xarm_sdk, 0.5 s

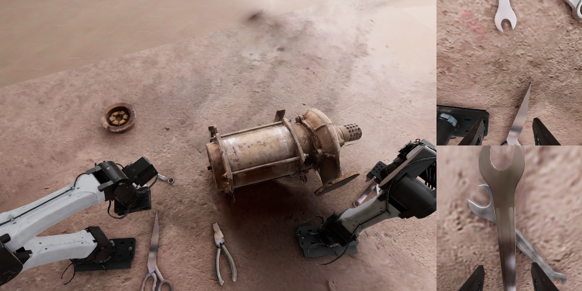R 167 -608 32, 2 -3 -100, -79 -61 1, 52. L 116 250 97, -2 2 -100, 15 -99 -2, 55. Camera -109 -7 864, 50 -2 -86, -6 -100 -1
right.set_servo_cartesian([166.5, -608.0, 31.8, 179.6, -2.0, -52.2])
right.set_gripper_position(463)
left.set_servo_cartesian([115.6, 250.0, 97.0, -178.7, 1.0, 8.6])
left.set_gripper_position(490)

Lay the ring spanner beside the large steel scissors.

right.set_servo_cartesian([165.5, -605.3, 20.3, 179.6, -1.7, -52.3])
right.set_gripper_position(475)
left.set_servo_cartesian([197.3, 263.1, 100.9, -179.7, 0.5, 9.7])
left.set_gripper_position(501)
